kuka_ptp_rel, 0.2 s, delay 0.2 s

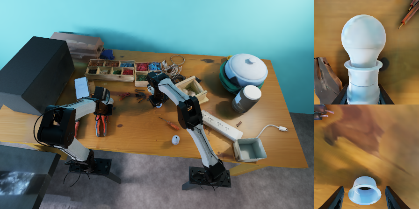R joints 36 149 134 -75 0 -1, 402 -15 20, 0 0 -100, 60 -80 0, 63. L joints -5 93 44 -22 -2 -6, 321 293 21, 34 2 -94, 3 -100 -1, 40. Camera -133 -33 935, 50 3 -86, 8 -100 2

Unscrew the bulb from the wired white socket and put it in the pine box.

R: PTP_REL {A1 0.00, A2 0.23, A3 3.89, A4 -3.85, A5 -0.15, A6 0.01}
R: GRIP(64.0)
L: PTP_REL {A1 -0.09, A2 -1.95, A3 2.13, A4 -4.06, A5 -0.09, A6 0.04}
L: GRIP(32.5)
